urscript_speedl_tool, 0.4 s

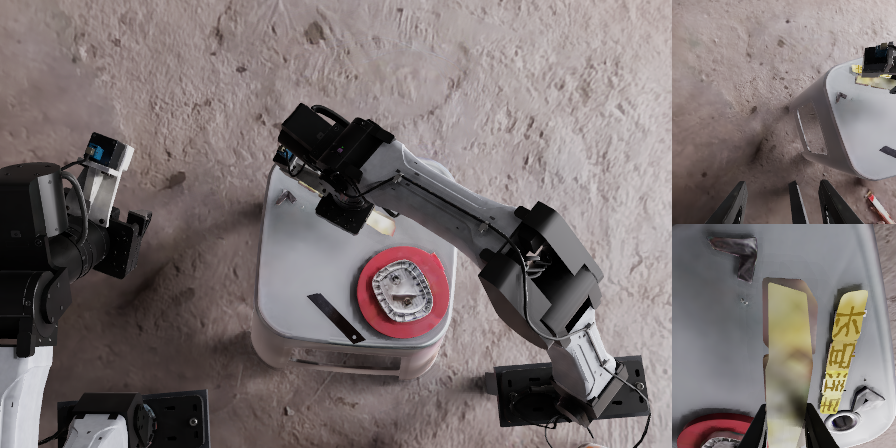R 24 1015 228, 1 100 0, 49 0 87, 27. L -250 835 179, 19 84 51, 94 0 -35, 53. Camera 1065, 0 98 19, 100 0 0

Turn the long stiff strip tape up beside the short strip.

speedl(in_tool([0.001, 0.002, 0.029, 0.00, 0.01, -0.01]), a=5) # right
rq_move(195) # right
speedl(in_tool([0.000, -0.001, -0.001, 0.01, 0.00, 0.00]), a=5) # left
rq_move(110) # left
